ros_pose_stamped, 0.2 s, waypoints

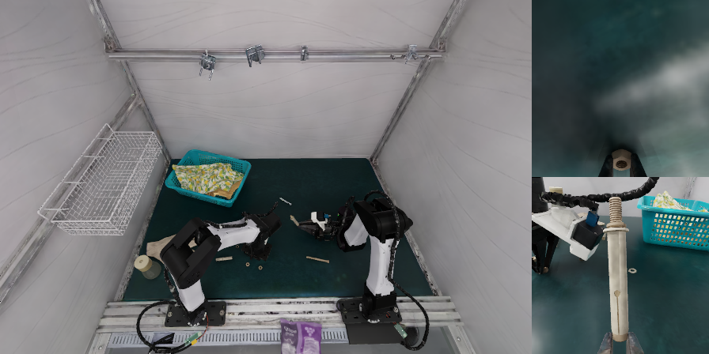R 305 -90 58, 16 98 -10, 99 -15 7, 10. L 195 92 13, 0 1 -100, -42 -91 0, 12. Camera -126 68 882, 65 -2 -76, -2 -100 1
right_pose: {position: {x: 0.3048, y: -0.0904, z: 0.0583}, orientation: {x: -0.547, y: -0.499, z: -0.526, w: 0.418}}
right_gripper: {position: 0.0102}
left_pose: {position: {x: 0.1951, y: 0.0918, z: 0.0131}, orientation: {x: -0.977, y: 0.213, z: 0.002, w: 0.003}}
left_gripper: {position: 0.0116}

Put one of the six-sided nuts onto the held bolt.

right_pose: {position: {x: 0.3048, y: -0.0905, z: 0.0580}, orientation: {x: -0.547, y: -0.499, z: -0.526, w: 0.418}}
right_gripper: {position: 0.0000}
left_pose: {position: {x: 0.1961, y: 0.0908, z: 0.0165}, orientation: {x: -0.978, y: 0.206, z: 0.002, w: -0.001}}
left_gripper: {position: 0.0000}
